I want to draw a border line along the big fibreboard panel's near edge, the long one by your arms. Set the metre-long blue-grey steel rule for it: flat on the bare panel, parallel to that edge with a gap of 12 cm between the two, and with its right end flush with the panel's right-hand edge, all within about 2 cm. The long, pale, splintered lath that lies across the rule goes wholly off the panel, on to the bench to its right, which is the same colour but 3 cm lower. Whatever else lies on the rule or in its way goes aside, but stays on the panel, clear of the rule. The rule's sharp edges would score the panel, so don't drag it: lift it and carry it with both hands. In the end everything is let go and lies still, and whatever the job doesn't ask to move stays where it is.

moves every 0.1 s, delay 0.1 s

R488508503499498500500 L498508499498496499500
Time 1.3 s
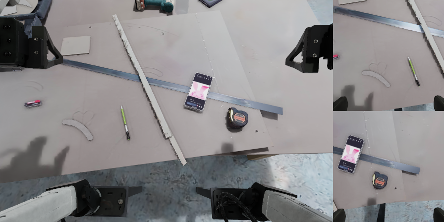C567 R570561301503588547600498499094 L431562304502589545600499497094

R476516507498497500500 L496516497497492498500
R467523510497496499493 L494524496495488497492
R466521512499497499493 L492524496496485497492
R469519513501499498500 L490520497498483498500
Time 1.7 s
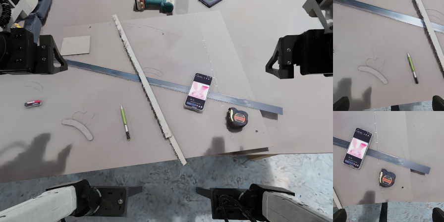C567 R561567302498591541600499507090 L431568303503592539600496502089

R482510511502501498500 L491510498501486499500
R481510512502502499500 L491509497501486500495
R478513513501501499500 L490510497501485500495
R469521514499499499500 L490516495500484499500
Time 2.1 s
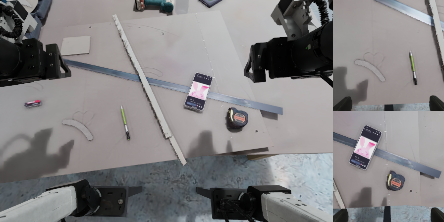C567 R553572304497591540599498510088 L430575302501594534599494514083

R478518512 L491511496501487500500
R480517513500501498492 L491511496501487500495
R477518514500500498492 L490511497501486500495
R468522515499498498495 L489516495499484499500
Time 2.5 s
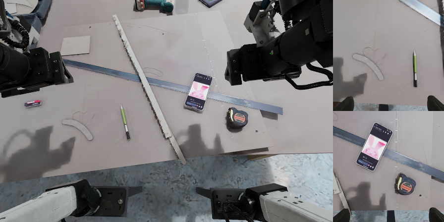C567 R544578306496593537599498515083 L429581301499595530597493525079

R477518513 L491511496500487500500
R478518513500500499495 L491512496500486500495
R476518513500500499495 L490514496499485500495
R468523514499498498500 L489519495498483499500
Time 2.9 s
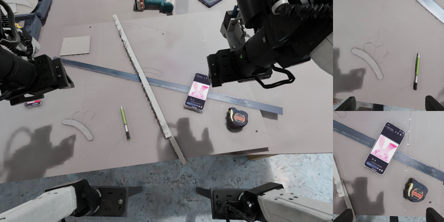C567 R535584309495594535598498519077 L427587300498596527593492536075

R476519511 L491513496499487500500
R477519511499500498500 L491515497498487500495
R476519512500500499500 L491517497497486500495
R468523514499498499500 L489523495496484499500
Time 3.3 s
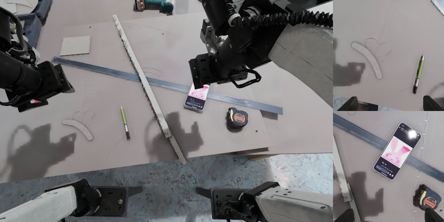C567 R526590312494595532597498523076 L426591299497597524588491547070

R476518511 L490519496496487499500
R475517512500499499492 L490520496496487499494
R472515514500498499492 L490521497496486499494
R465519515500497499495 L490526495494484499500
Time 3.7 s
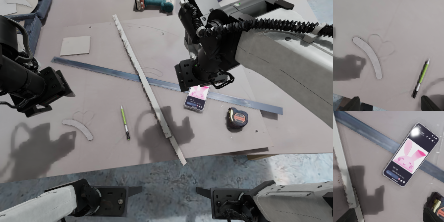C567 R518598313494596528596498527070 L425597298497598520582491557065

R473513514 L492521496495487499500
R473511514501498500495 L491520496495487499495
R470509516502498500500 L491521495496486499495
R462515518501497500500 L490526493494484499500
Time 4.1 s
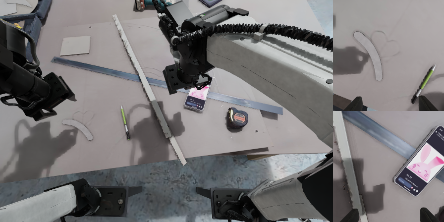C567 R509604316494597524595498532065 L423603297498599515575492566060

R471513513 L493521493495487499500
R472514512500498499500 L492520494495487499495
R470513513500498500500 L491522494495486499495
R464515515500497500500 L491525493493485499500
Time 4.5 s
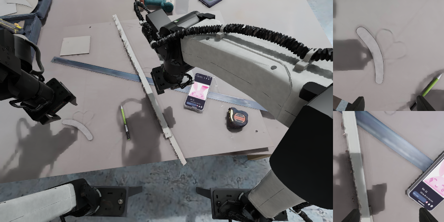C567 R500610319494597523593498536064 L422609296498599511567493574056

R471514510 L493522493494488499500
R476513508499498500491 L494517494495489500495
R479509507499499500491 L494515493496490500495
R478508508499498501495 L494515493495490500500
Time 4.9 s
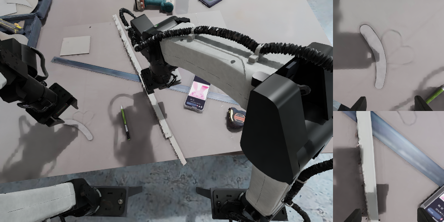C567 R492615322494598521592497539057 L421615296500600507559495581051

R480509505 L494515492495491500500
R484509502 L495513492495492500500
R486507501498499500500 L496511492496493500500
R486506501 L496510492496494500500
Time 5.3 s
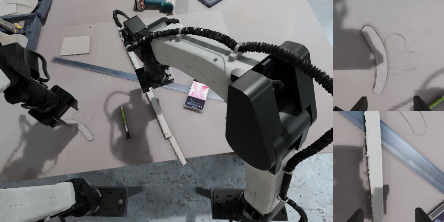C567 R488618324493598521591497540055 L420618296500600506553495584050

R486506501498499500500 L497510492495494500500
R487507500 L497510492495495499500
R489508499497499499500 L497510491495495499500
R492506498497499499500 L498507491496496500500
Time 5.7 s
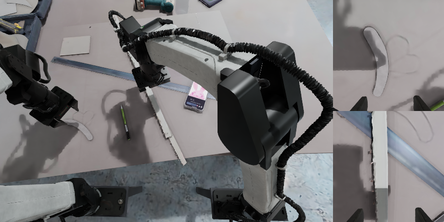C567 R485619326493597521591498541055 L419620296500600505550496586050

R495505496497499499500 L499506491496496500500
R496503496 L500505492496497500500
R496503495 L500504492496497500500
R496503495 L500504492496498500500
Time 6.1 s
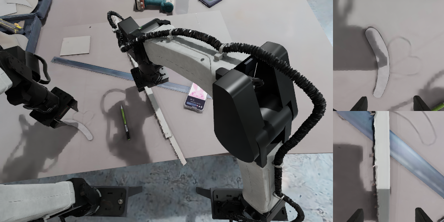C567 R484620326493597521591498542055 L419620296500600504549496587050

R497503495 L500504492496498500500
R497503495 L500504492496498500500
R500503495 L499504493497499500500
R501502496 L499502495
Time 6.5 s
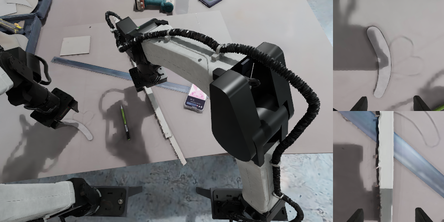C567 R483620326492597521590498543055 L419621295500600503548497588050

R501501498 L500501496
L500500497
L500500498
L501500498
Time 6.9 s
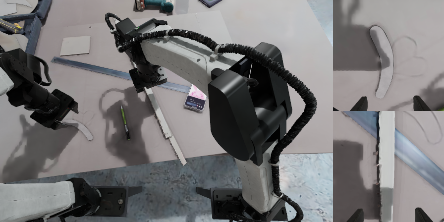C567 R483620325493598519590498543055 L418622294500600502547498588050

L501500498
L501500498
L501500498
hold
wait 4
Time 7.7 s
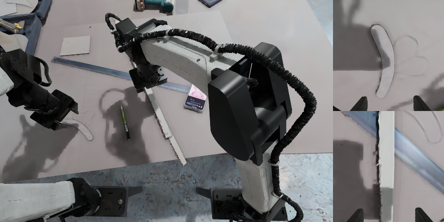C567 R483620325493598519591498542055 L419622294500600501547499588050

hold
R499510500 L500509499
R498519500 L500519498
R498519500 L499518500
R499524499 L497518507503500501500
R498524501 L495517513505500502500
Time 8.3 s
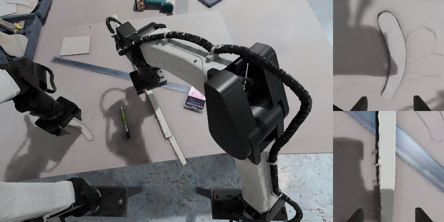C567 R483623325494598518590498543055 L420626290502600496547502588050

R498523501 L495518513505500502500
R497522502 L495517512505500502500
R498517502 L494511513506500502500
R498514503 L494508514506500503500
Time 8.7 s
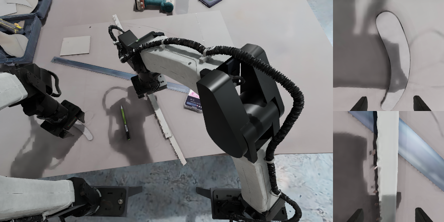C567 R483629324494598517590498543055 L420632289503600496547503588050

R498513502 L495508514506500502500
R499515502 L496510512505501502500
R500517501 L496511511504501502500
R500517501 L496511511505501502500
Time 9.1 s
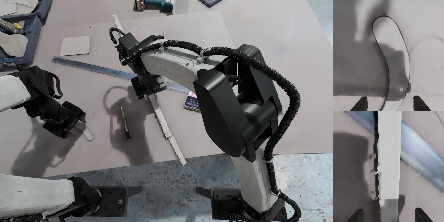C567 R482631325494598518590498543055 L420634290502600497547502588050

R500514500 L496508512505501502500
R500510501 L496504512505501502500
R500508501 L496502512505501502500
R500507501 L496501512505500502500
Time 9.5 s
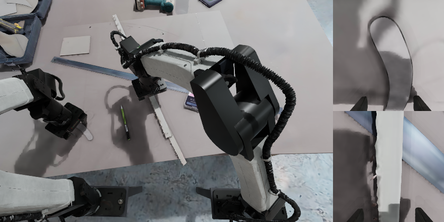C567 R482633325494598518590498542055 L420636290502600497547502588050

R500507500 L496501511504501502500
R500507500 L496501510504501502500
R500506500 L497501509503501501500
R500503501 L498500507
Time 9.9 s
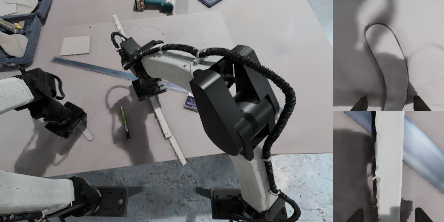C567 R482634325494598518591498542055 L419636291501600499547500588050

L499500505
L499500504
L499500503
L499500503
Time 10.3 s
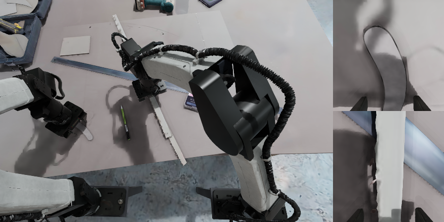C567 R482635325493598519591498542055 L419636292501600500547500588050

L499500503
R501500499500500500460 L499500503501500500460
R501500499500500500460 L499500503501500500460
R500500499500500500465 L500500500500500500469
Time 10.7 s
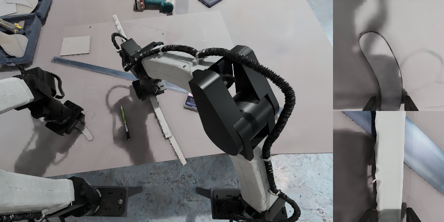C567 R482635325493598519591498542029 L419637293500600501547499588025

R500499500500500500480 L501500499499499500481
R500499500500500500480 L501500499500499500481
R500499500500500500480 L501500499500499500481
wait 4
R500492500 L500497499
R500485500 L500495499
R505471499 L500492499
R509457500 L501490499
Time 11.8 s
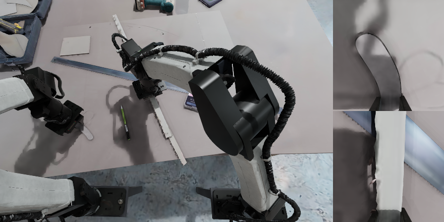C567 R482635325493598519591498542021 L418637293500600501547499588020

R512447499501499501490 L501488499
R526449499502496501490 L501484499
R537454499503493502490 L500479499
R548464500503491502490 L500476499
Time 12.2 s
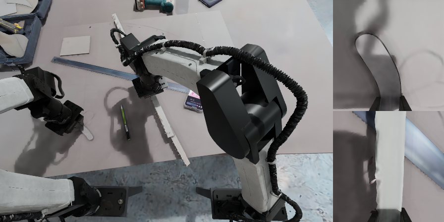C567 R485629323494598518590498544021 L418636293500600501547499588020

R540475501502492501490 L500477499
R536481503502491501490 L501475498
R535482502503490502490 L501473498
R541481500503489503490 L501470499
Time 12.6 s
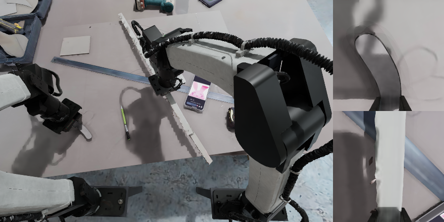C567 R499626322495599515588497548021 L418633293501600500547500588019

R532477505505492504490 L501473499
R531477508506494504490 L501474500
R532479508507495504490 L501475500
R539482505506495504490 L501473502
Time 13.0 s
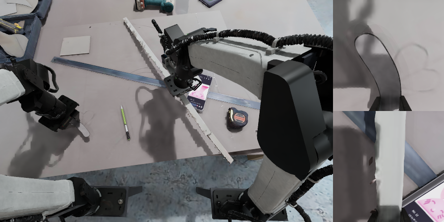C567 R511625321494599513585498552021 L418629294500600500547499588019

R532480507506497503490 L501476501
R531479509507496504490 L501478503
R532481508507496504490 L501480505
R539482504506495503490 L501480509
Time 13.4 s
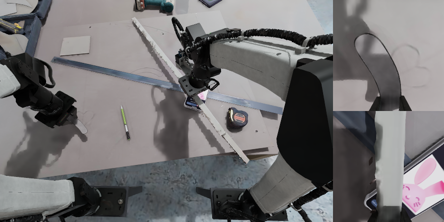C567 R522625321494599513585499552021 L417626296500600501547499588019

R532482506506497503490 L502484507
R531481507507496503490 L503489506
R532482506506495503490 L503493505497499499490
R539483504506495503490 L502493508497499499490
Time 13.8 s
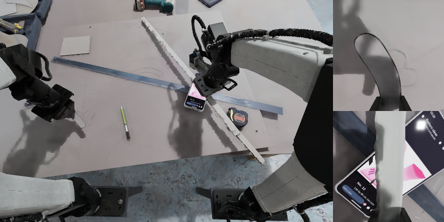C567 R533625321493599513585499552021 L416623300499600503547497588019

R533483505506497502490 L502492506
R533483504506496502490 L502492507
R533483504506495502490 L502493507
R539483502506495502490 L502493510
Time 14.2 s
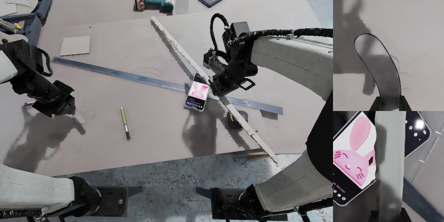C567 R545625322492599513585500552021 L416623303499600503547498588019

R533483502506496502490 L503493507
R532483501505496501490 L503493507
R533484501505495502490 L503493507
R539484501505495502490 L502493509
